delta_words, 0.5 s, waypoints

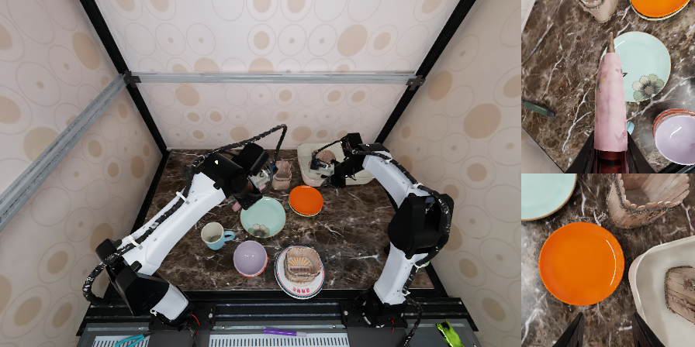R 263 647 493, -38 90 23, 19 -16 97, 44. L -34 537 357, 11 90 42, 60 27 -75, 23. Camera 794, 1 77 64, 100 -1 0

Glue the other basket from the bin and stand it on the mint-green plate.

R right 54 down 13 away 143 tipaway 6 cw 12 tipleft 3 open 1 L right 0 close 23
